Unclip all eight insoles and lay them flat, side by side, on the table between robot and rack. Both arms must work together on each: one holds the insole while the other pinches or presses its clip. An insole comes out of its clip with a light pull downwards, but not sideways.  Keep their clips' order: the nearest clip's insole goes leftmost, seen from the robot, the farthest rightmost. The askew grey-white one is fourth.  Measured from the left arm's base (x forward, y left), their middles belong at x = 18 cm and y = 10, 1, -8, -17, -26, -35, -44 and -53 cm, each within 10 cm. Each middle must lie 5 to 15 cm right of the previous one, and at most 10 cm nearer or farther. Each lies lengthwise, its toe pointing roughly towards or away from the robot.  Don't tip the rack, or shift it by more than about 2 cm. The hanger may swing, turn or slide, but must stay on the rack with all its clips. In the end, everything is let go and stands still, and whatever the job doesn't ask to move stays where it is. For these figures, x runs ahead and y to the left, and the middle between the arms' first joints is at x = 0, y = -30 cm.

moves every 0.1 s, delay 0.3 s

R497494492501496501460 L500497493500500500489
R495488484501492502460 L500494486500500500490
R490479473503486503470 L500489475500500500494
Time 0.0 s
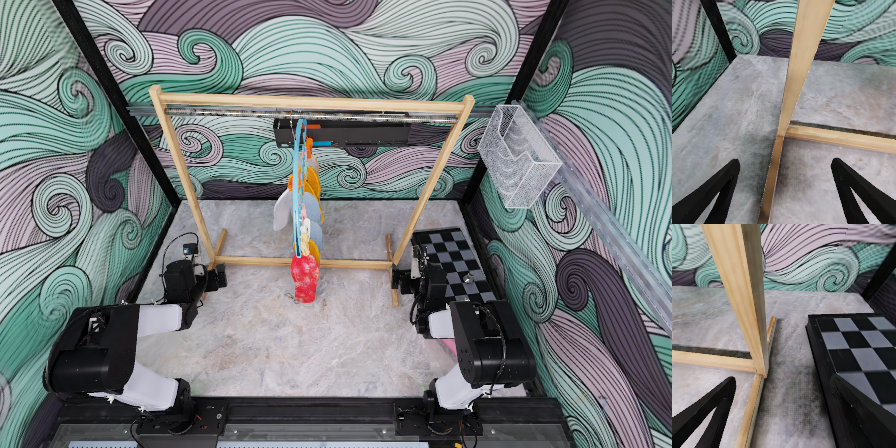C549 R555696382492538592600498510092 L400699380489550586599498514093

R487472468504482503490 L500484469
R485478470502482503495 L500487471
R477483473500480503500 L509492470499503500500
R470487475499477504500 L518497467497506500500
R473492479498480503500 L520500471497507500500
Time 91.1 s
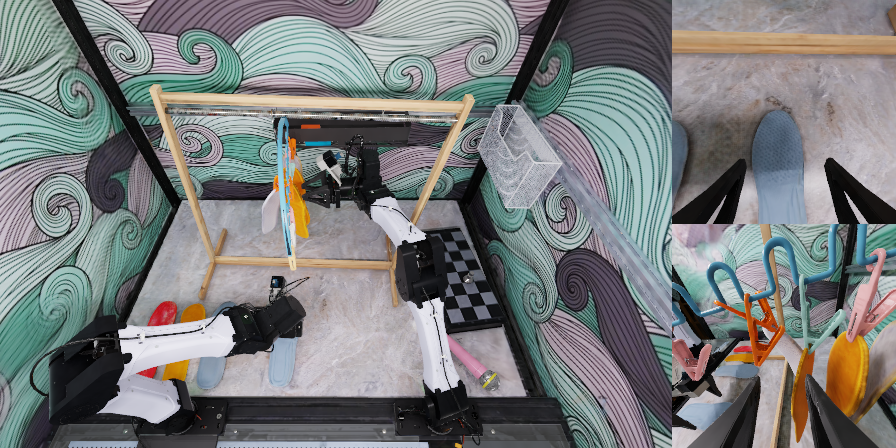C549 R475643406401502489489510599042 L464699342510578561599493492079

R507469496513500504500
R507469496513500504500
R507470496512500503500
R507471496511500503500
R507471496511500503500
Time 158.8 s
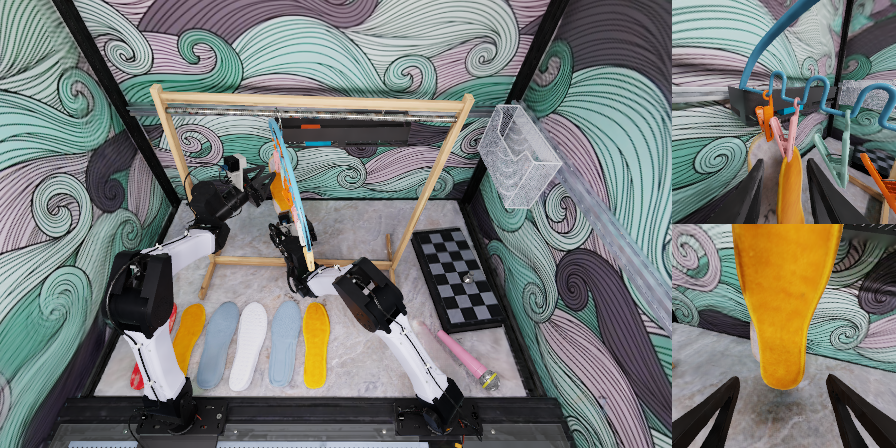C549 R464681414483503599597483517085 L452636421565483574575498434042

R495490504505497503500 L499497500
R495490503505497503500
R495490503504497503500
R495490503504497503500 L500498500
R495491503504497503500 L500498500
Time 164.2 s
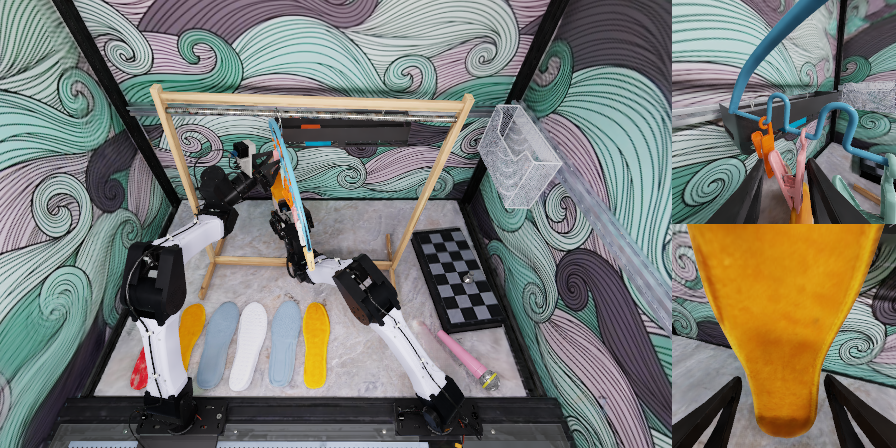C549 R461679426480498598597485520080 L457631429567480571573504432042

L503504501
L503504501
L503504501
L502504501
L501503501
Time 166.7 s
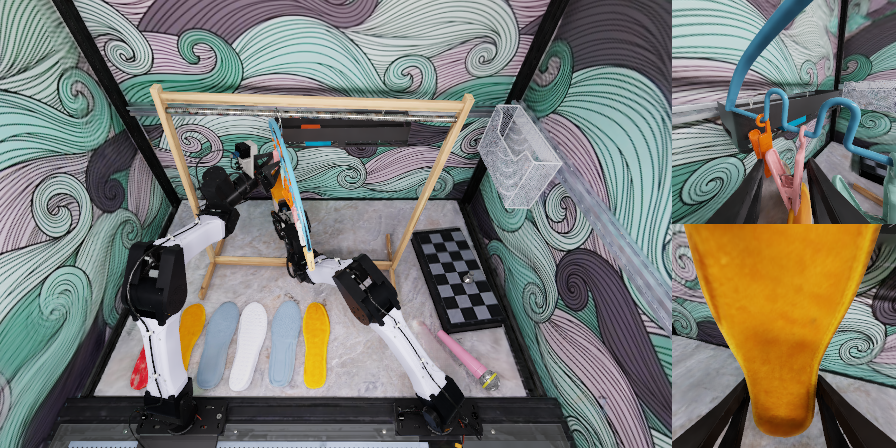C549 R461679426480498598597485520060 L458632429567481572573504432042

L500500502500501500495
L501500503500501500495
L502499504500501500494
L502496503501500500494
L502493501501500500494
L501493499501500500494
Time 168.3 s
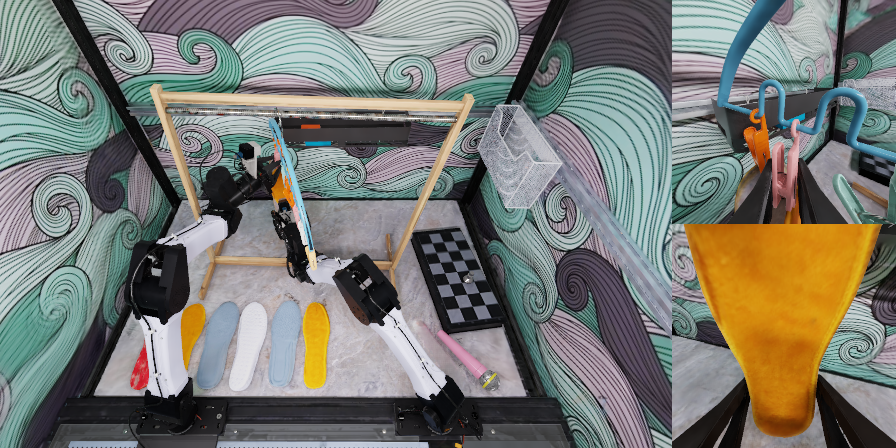C549 R461679426480498598597485519060 L460633430568482571573504432022

R503512478496501501500 L501494497
R505502465495501501500 L500494497
R506490462495501502500 L500494497
R501464457497502506500 L500494497
R500449456498503508500 L500494497
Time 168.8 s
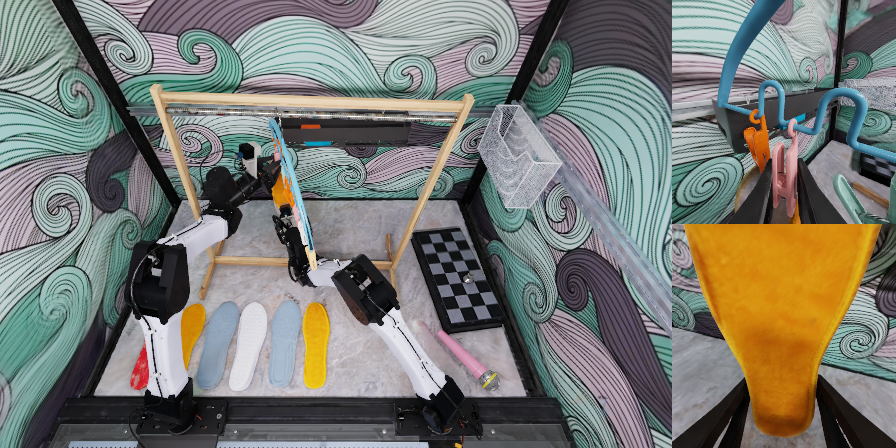C549 R463688423480503598596483520060 L460633430568482571573504432021

R503454456496504508500 L500494497
R503469454493504506500 L500495497
R505484453490505504500 L500495497
R505492451488505502500 L499495497
R506492465492505502500 L499495498
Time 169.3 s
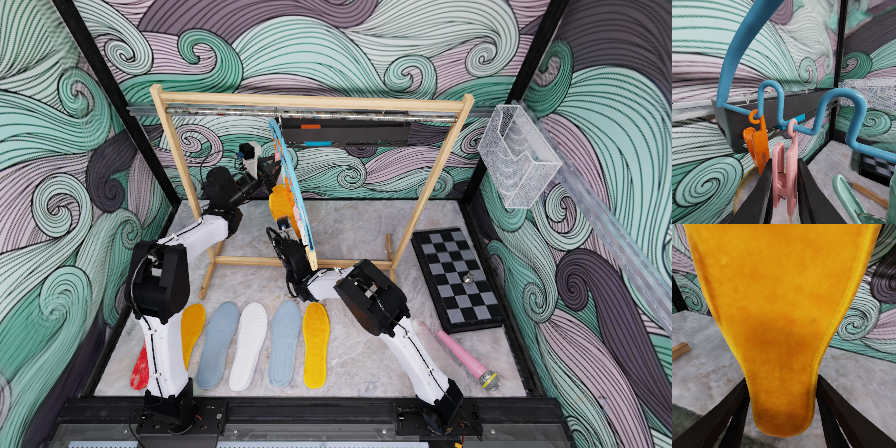C549 R463684407480512597596484522060 L460633430568482571573504432021

R507492465492505502500 L499495498
R509494462491506503500 L499495498
R510497454489506502500 L499495498
R507492463492505503500 L499495498
R508494461492505503500 L499495498
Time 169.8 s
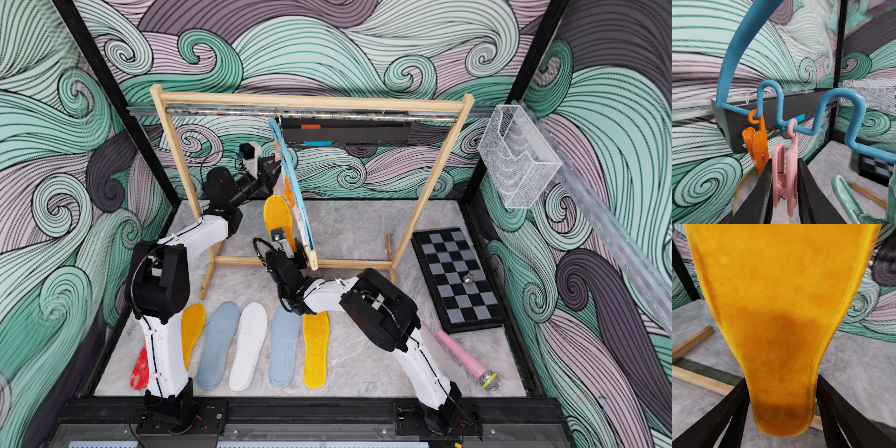C549 R461685392482525595597487522060 L460633430568482571573504432021

R512499461490507502500 L499495498
R515503455488507501500 L499495498
R514498464491506501500 L499495498
R517500462490506501500 L500495498
R522502461489507500500 L500495498
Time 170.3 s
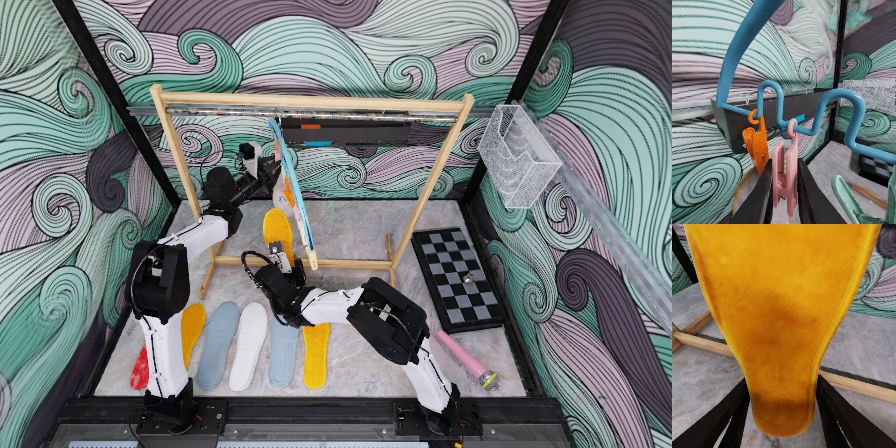C549 R461687378484538591597489521060 L460633430568481571573503432021

R526506456487507500500 L500496499
R522502464490506500500 L500496499
R527502466489506500500 L501496499
R532504466488506500500 L501497499500501500500
R538506462485506500500 L501497499
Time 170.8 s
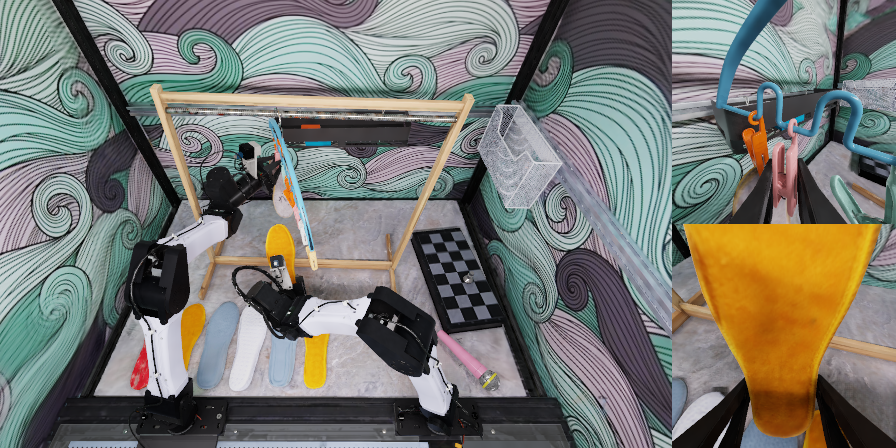C549 R464691363488551585598492519060 L460633430568481571573504432021

R530502468488504501500 L501497499
R532502470488504501500 L502497499
R538504471487504500500 L502497499
R545506469485504499500 L503497500501502500500
R536502475488504500500 L503497500
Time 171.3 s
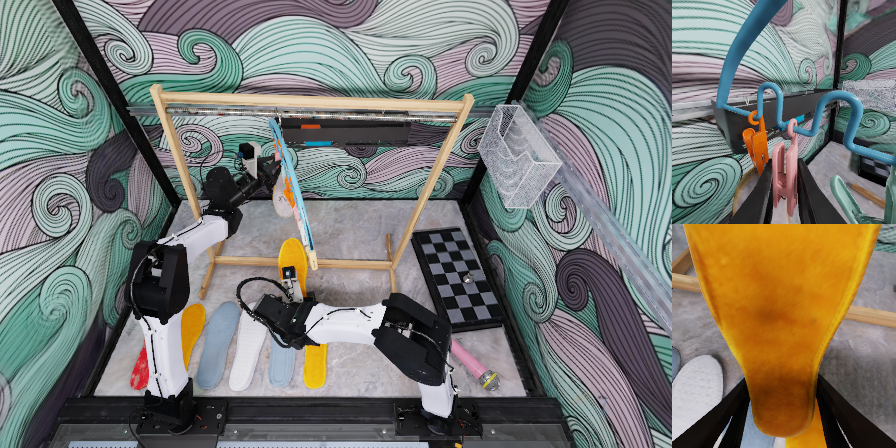C549 R473695353492564576599494516060 L460633430568481571573503432021

R537501477487504500500 L503496500
R541503478486504500500 L503496500
R550505476483504499500 L503497500501502500500
R552505473481505498500 L504496501
R549507470479505498500 L504496501501503500500
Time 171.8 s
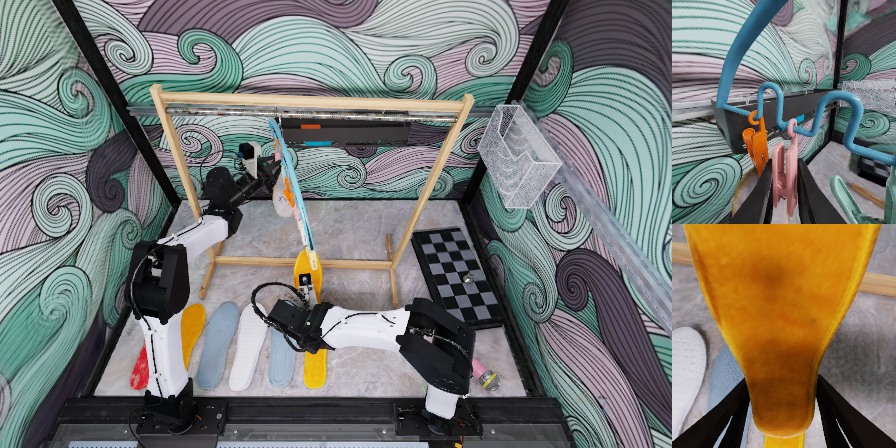C549 R484697344494576565599496514060 L460633430568481571573503432021

R542508472481504498500 L504496501501503501500
R539512466479504497500 L505497501501503501500
R536515461477504497500 L505498502501503501500
R530518457475504497500 L505498502501503500500
R526519457476504498500 L504498502501503500500
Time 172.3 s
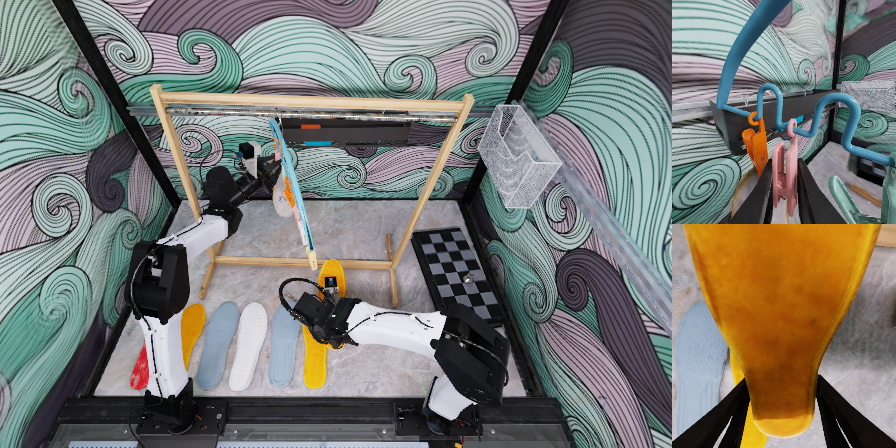C549 R499700337497588547600499509060 L460632429568481570572503431021

R521516462480504498500 L504499503
R518516470484504498500 L504500503
R516516478487504498500 L504500503
R515516483489503497500 L504501503
R514516486491503496500 L504501503
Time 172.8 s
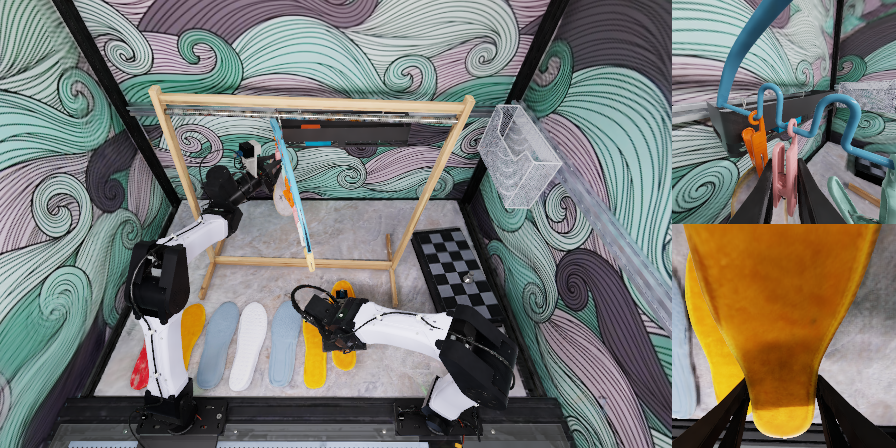C549 R505706325498597522600500506060 L461632429569481569571503430021

R512514488493502497500 L504501503
R512512490495502497500 L504501503
R512511491495502497500 L503501504
R511512492496502497500 L503503504
R511513492496502497500 L503506503
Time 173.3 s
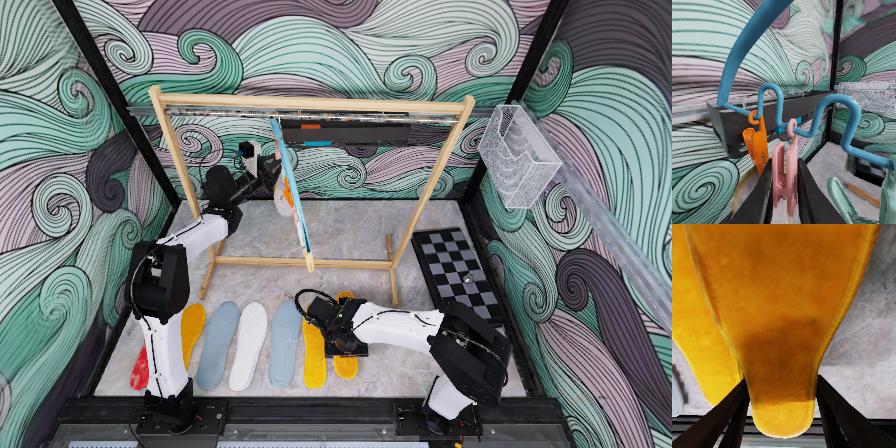C549 R506711322499599512600501504060 L461631429569481569571503430021

R511510493496501497500 L502509503
R511506494497501497500 L502509503
R511503495498501497500 L502509503
R511502494498501497500 L502509503
R512502494498501496500 L502509503
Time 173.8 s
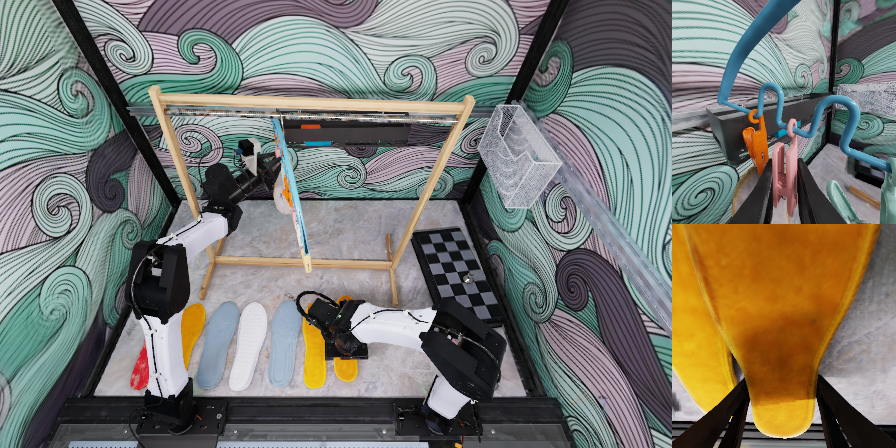C549 R506714321499600508600501503060 L461630429570479568571504429021

R512503494499501496500 L502508503
R512502494499501496500 L501505503
R512502494499501496500 L500502502
R512502494499501496500
R512502494499501496500
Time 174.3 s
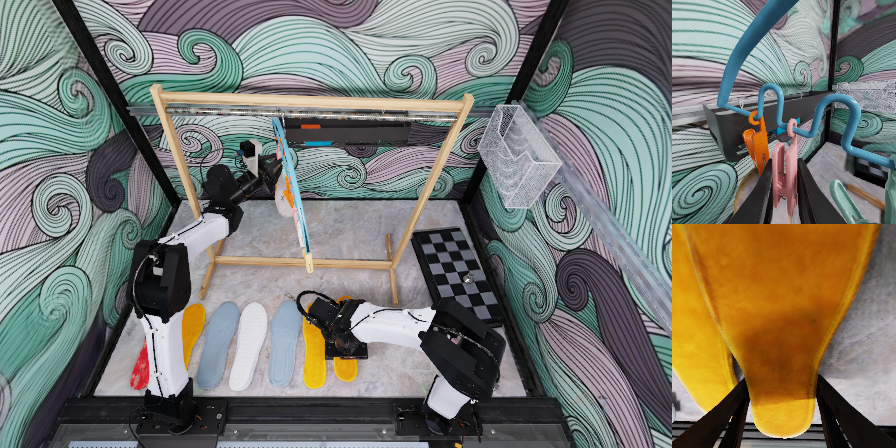C549 R506714321498600508600502503060 L462632430571481568570504429021

R512503494499501496500
R512503494499500496500
R511502495499500496500
R510501496499500497500
R510501496499500497500
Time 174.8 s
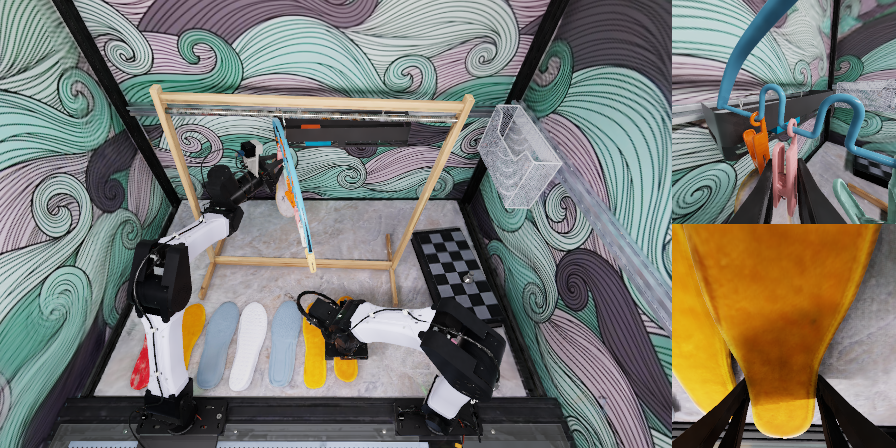C549 R506714321499600508600501503060 L462632430571481568570504428021

R510501496499500497500
R510501496499501497500
R510501496499501497500
R509500496499501497500
R507500497
R507499497
R507499497
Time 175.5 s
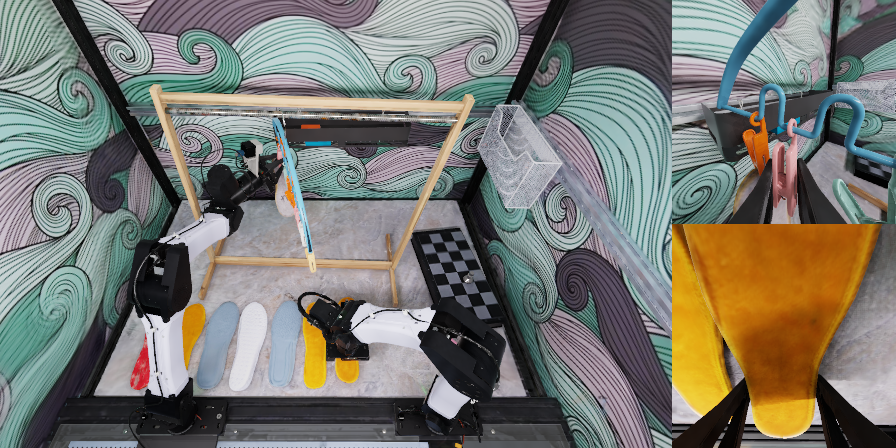C549 R507715320499600507600500503060 L462632430571481568570504428021

R507499497
R507499497
R507499497
R506499498
R505499498
R505499498
R509492499502500499532 L499500501500500500522
R513485500504500499532 L497500503500500500522
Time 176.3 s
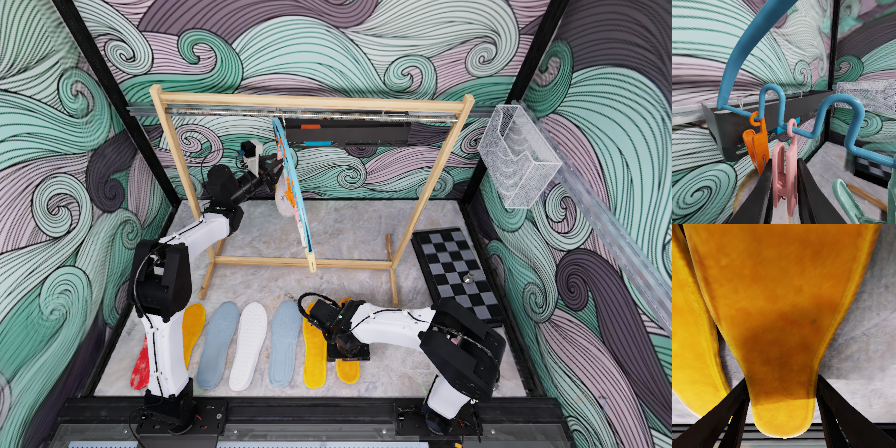C549 R508715320500600507600499503060 L462632430571481568570504428021

R510473506512501499518 L497500503500500500513
R505465513519501499500 L498502503
R497470526523501499500 L494506499
R489476536525501499500 L491508496
R488482537521502500500 L489509495498499501500
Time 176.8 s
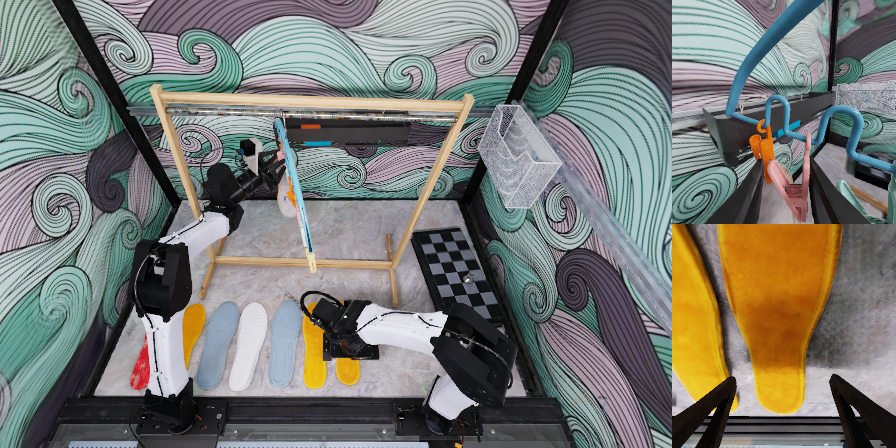C549 R509711321500599512600500502091 L462630430571479568570505428042

R483485541522502500500 L485511490498498501500
R481487542522501501500 L482507485499497500500
R480488542521501501500 L482499481
R484488532517500501500 L485487483503498499500
R484488529515500501500 L488481484504498499500
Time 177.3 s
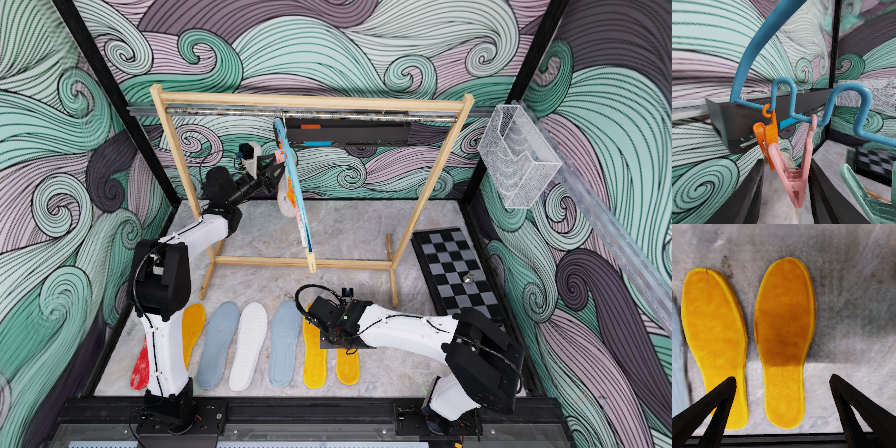C549 R507705330502594534600498501091 L460635430570482569570503429042

R485488526514499501500 L491483486504498499500
R486489525514499501500 L492489487
R487489523513499501500 L492492489
R488489521511500502500 L492492490
R489490519510500501500 L491491490
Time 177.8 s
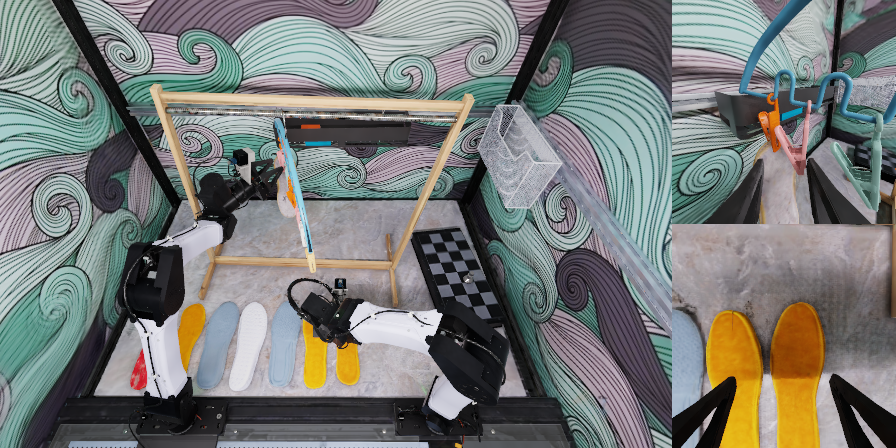C549 R503704339502588548600498500091 L456636426569482570571503430042

R489490518509500501500 L492489490
R490490518509500501500 L492489489502498500500
R491490518509500501500 L493490489
R492490515508500501500 L493490490
R493490513507500501500 L494490491
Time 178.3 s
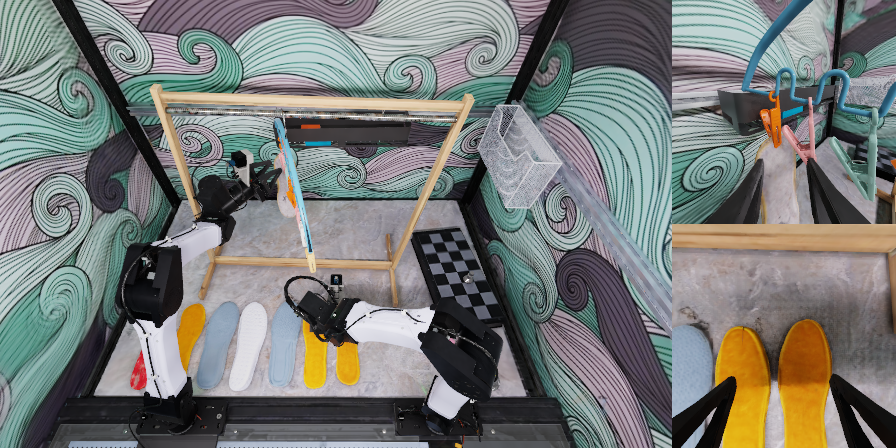C549 R500703344501584555600498501091 L455637426569482570572503431042

R494491511506500501500 L494491492
R495491510505501501500 L494491492
R495492509505501501500 L494491492
R496492508504501501500 L494491492
R496493508504501501500 L494491492
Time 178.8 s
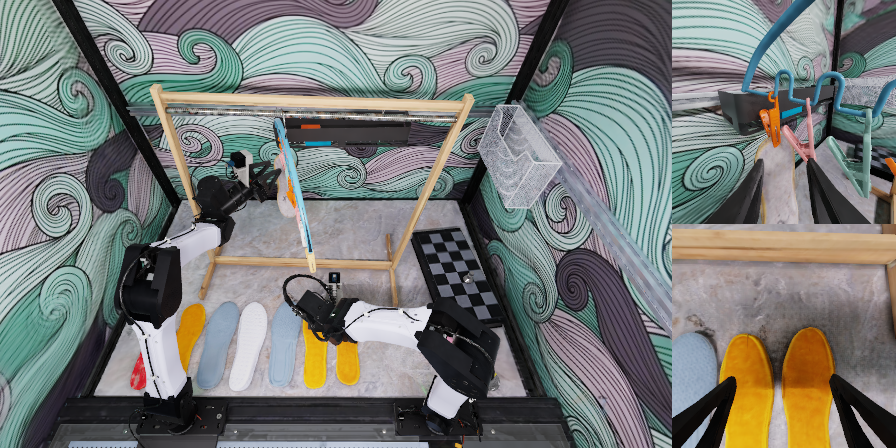C549 R499703346500581558600499501091 L455636425569482570572503431042

R496493508504501501500 L495490494
R496493508504501501500 L497493497
R496493508504501501500 L499499499
R496492508504501501500 L499503501
R496493507504500501500 L499504501
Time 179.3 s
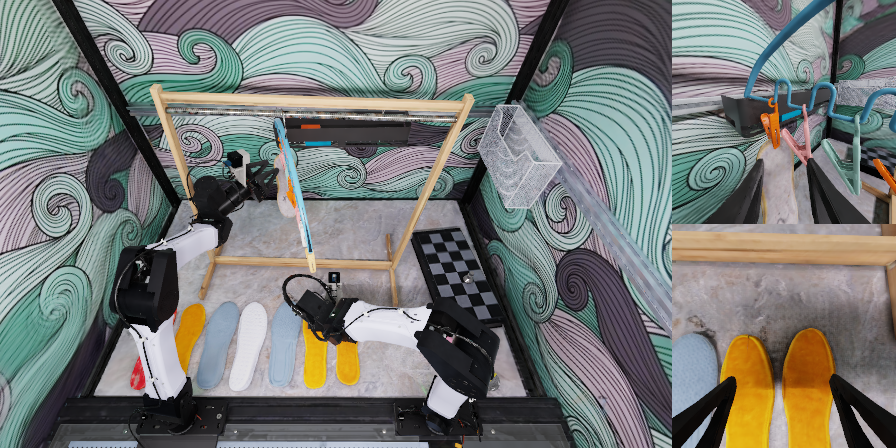C549 R499703346500581558600499501091 L454634423568480571572504431042

R498495504 L499504501
R499497503 L499504501
R500498502 L499504501
R500498502 L500504501
R500498501 L499503501
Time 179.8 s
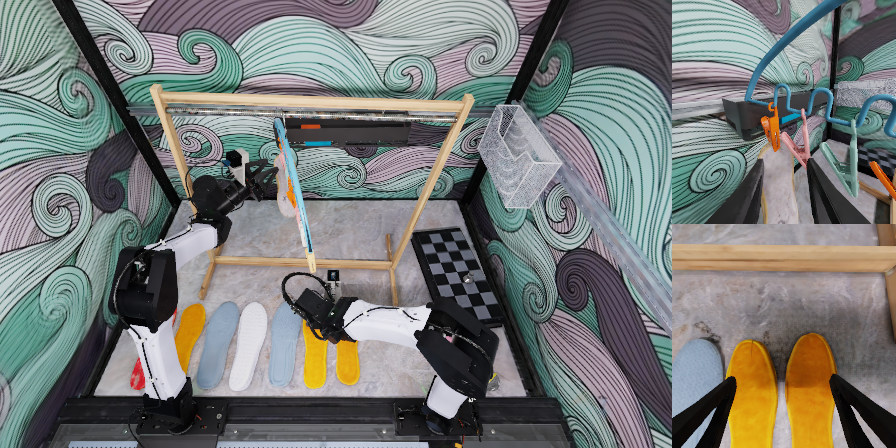C549 R498701348500580560600500501091 L454633423568480570572504431042

L499502501
R500498501 L499502501
L500502501
L500502501
L500502501
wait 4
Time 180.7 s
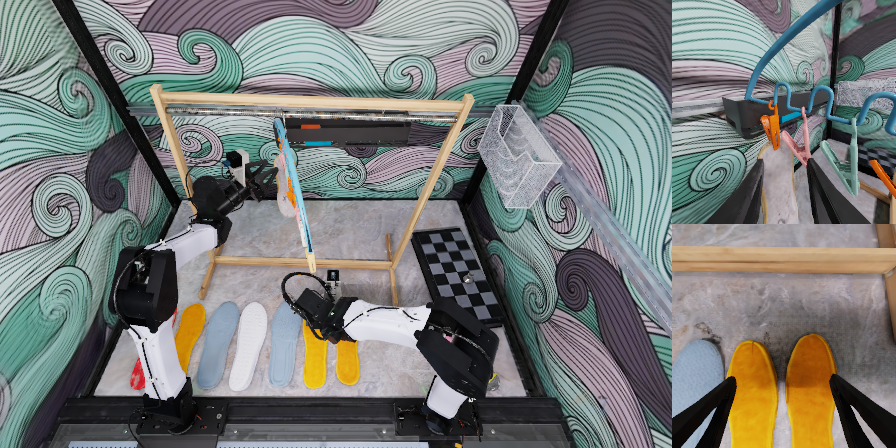C549 R498701348500579561600500501091 L454633423568480571573504431042

R493497514506500500500 L500502502
R487494527512501501500 L499502503500500498500
R483494533515501501500 L499502504
R481492539517501501500 L498502507500501496500
R479489542519501502500 L498503510500501495500
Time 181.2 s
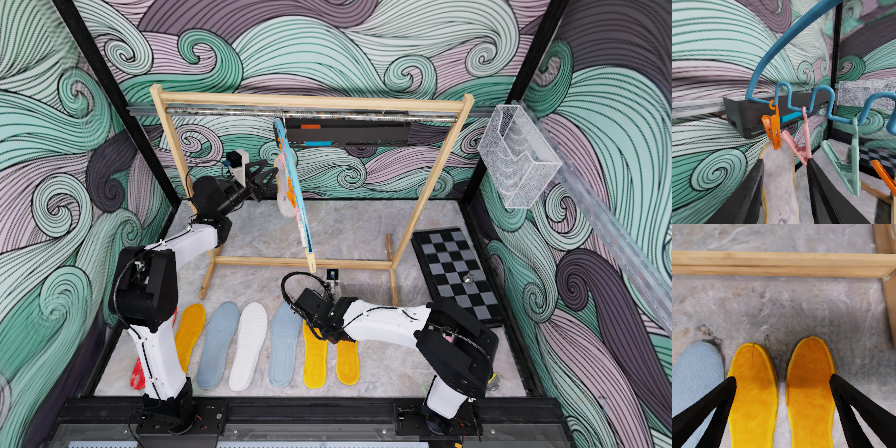C549 R497701350500578563600499501091 L453634423568480571573504432042

R478487543519501502500 L497505512500501495500
R477485543520500502500 L498507516500502494500
R476483544520500502500 L498505517500502493500
R476482544520500502500 L498503517501502493500
R476481544520501503500 L499503516501502493500
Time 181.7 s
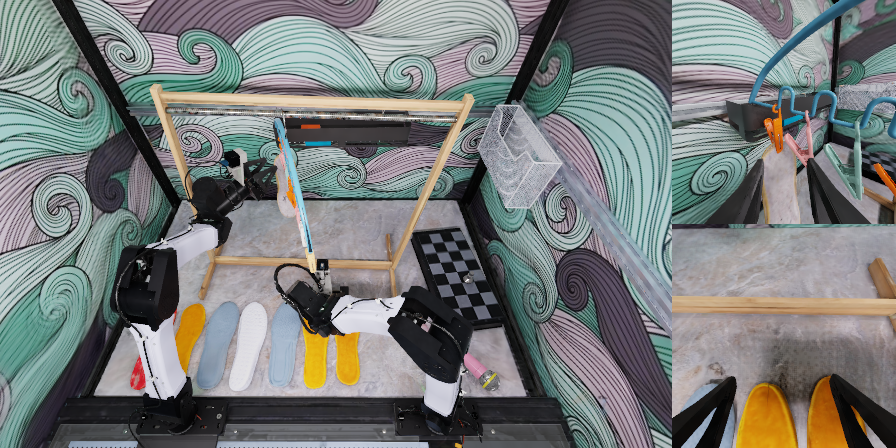C549 R490700363501564577600499500091 L453633424567477570573503432042

R476479544520501503500 L500502516501502493500
R475479544520500503500 L500503516501502493500
R481482532515500503500 L500504514500501494500
R481481531515500502500 L500505513500501495500
R479479533515500502500 L500505513500501495500
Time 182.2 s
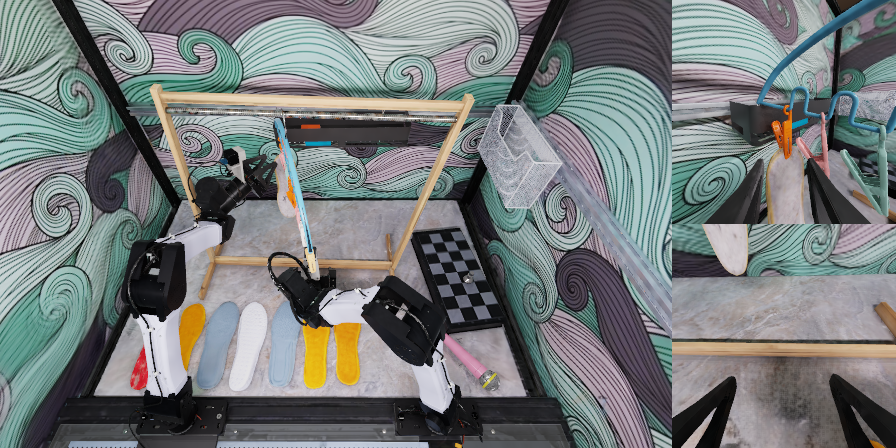C549 R481696379500545589600500500091 L452633428566471569572500431042

R475479539516500502500 L500504514500501495500
R483485529512500502500 L500506512500501496500
R484484528512499502500 L500508511499501497500
R481483530512499502500 L501508511499501497500
R477481535514499502500 L501507511499501497500
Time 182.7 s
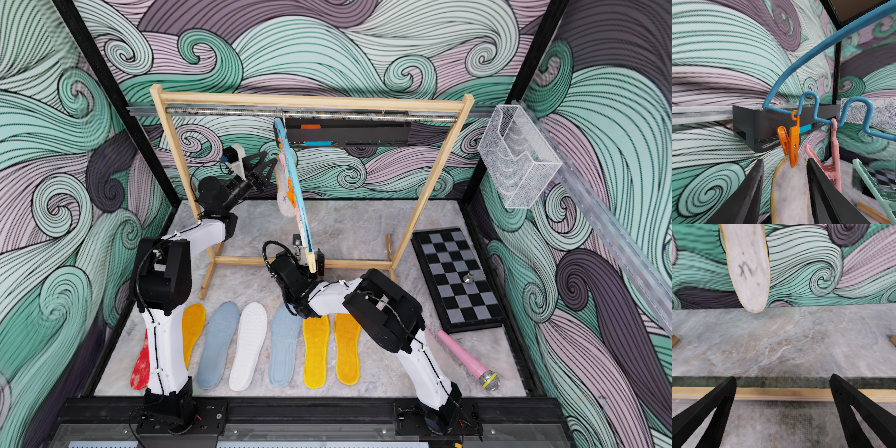C549 R473690392501529596600501499091 L452632431565466568572498430042

R478482538514499501500 L501508510499501497500
R480483537513499501500 L501509509498501498500
R482484533512499501500 L501509508
R486487529510498501500 L501509508
R488491524508497500500 L501509508
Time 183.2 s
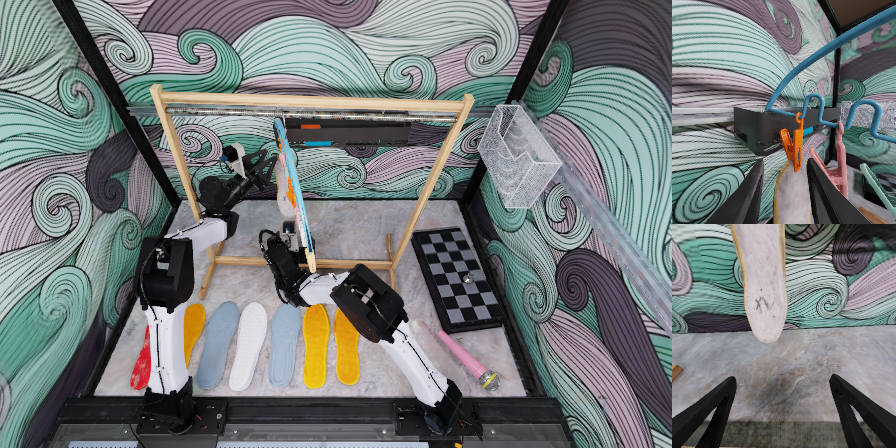C549 R466685405501514599600502498091 L452631433565464567571497430042

R489494521506497500500 L501510508
R489497519505496500500 L501510507
R490498515504496500500 L501510507
R491500512503496500500 L501510508
R491502511502496500500 L501510508
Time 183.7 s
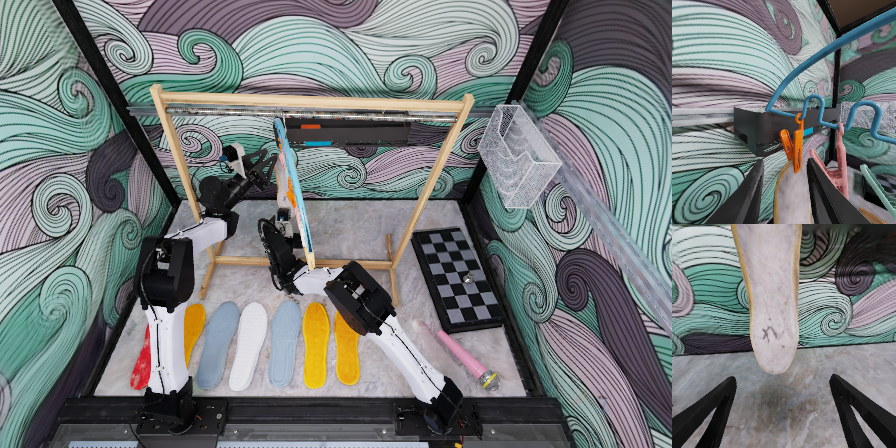C549 R462679416504503600600503496091 L452631433565464567571497430042

R491502511502496500500 L501510507
R491503511502495500500 L501510507
R492505511501495500500 L501510508
R493506509501495499500 L501510507
R493507506500496499500 L501510508
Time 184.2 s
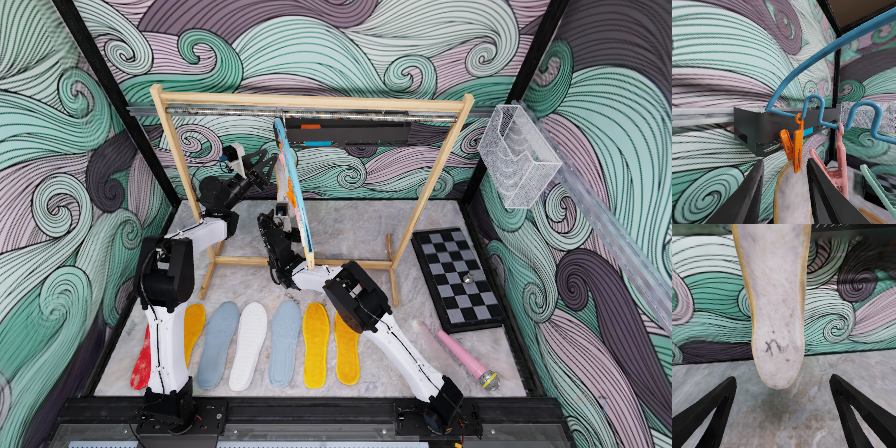C549 R461677420504499600600504496091 L452631433565464567571497430042

R492508503500496499500 L501510508
R492507502500496500500 L501510508
R492508502500496500500 L501510508
R493508502500496499500 L501511508
R493507501500496499500 L501510506
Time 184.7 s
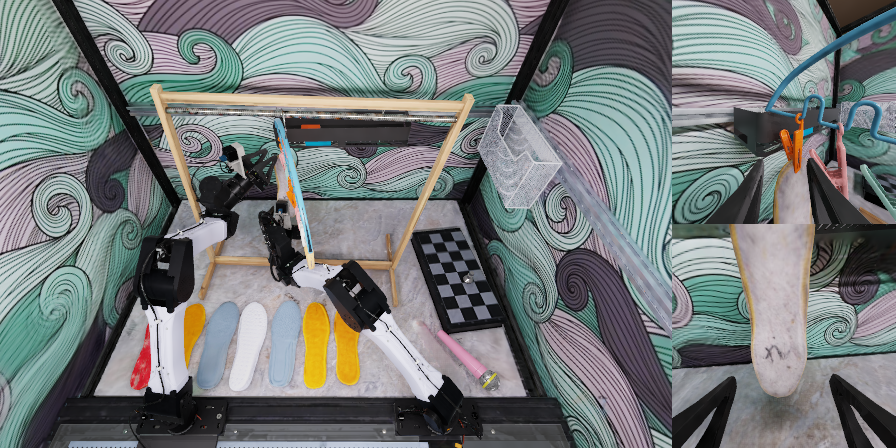C549 R461677422504498600600504496091 L452631433565464567571497430042

R493507501500496500500 L501507504
R493507501500496500500 L500503502
R493507501500496500500 L500502502
R493507501500496500500 L500502501
R493507501500496500500 L500502501
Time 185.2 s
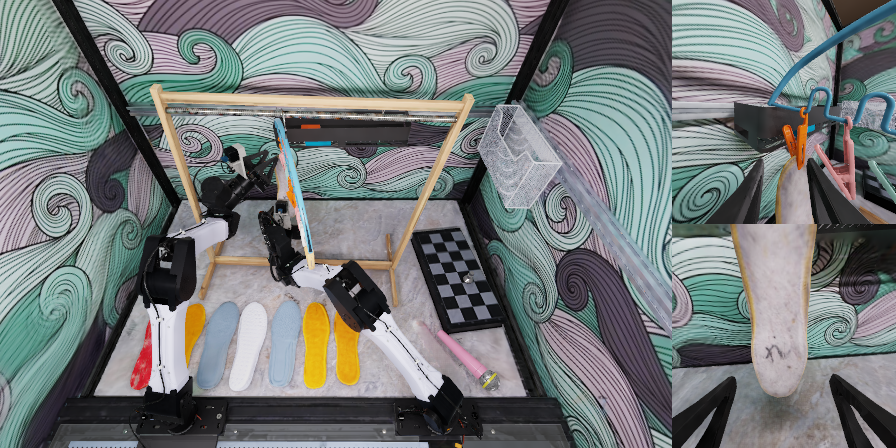C549 R461677422504498600600503496091 L452633434565464567571495430042

R493507501500496500500 L500502501
R494506501500496500500 L500502502
R495503501500497501500 L500502501
R497499501 L500502501
R498497501 L500502502
R499497500 L500502501
L500502501
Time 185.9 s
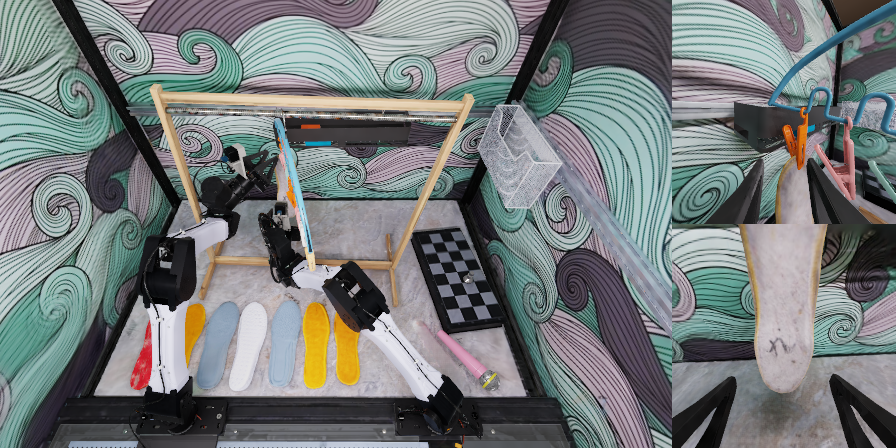C549 R459679422501499600600502499091 L452633434565464567571495430042

L500502501
L501502501
L500502501
L500502501
L501502501
L500502501
L500502501
R501499503 L502501503500502500506
R501499505 L504500504500503500506
R501499509 L508499506500506500500
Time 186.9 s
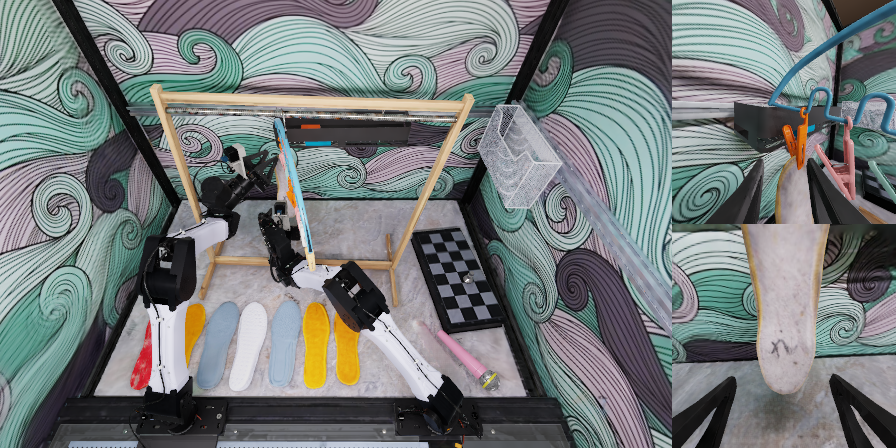C549 R459679422501498600600503499091 L452633434565464567571495430042

R501500512500501500500 L512500506499509500500
R502503515500502500500 L515501506498511501500
R502507516 L516503506497513501500
R502509516498502498500 L517504506497513502500
R502509516498502498500 L518504505497512502500
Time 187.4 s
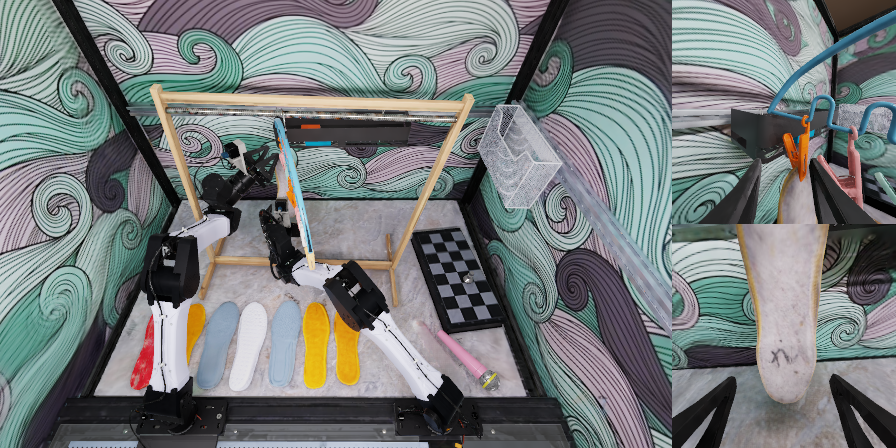C549 R459677425501496600600506499091 L453631436567462564568496427047

R501507514498502498500 L517505505496511502500
R501507512 L517505504496510502500
R500508509497501498500 L514506503496509502500
R500508507497501498500 L514507503495508502500
R500508507 L513507503495507502500
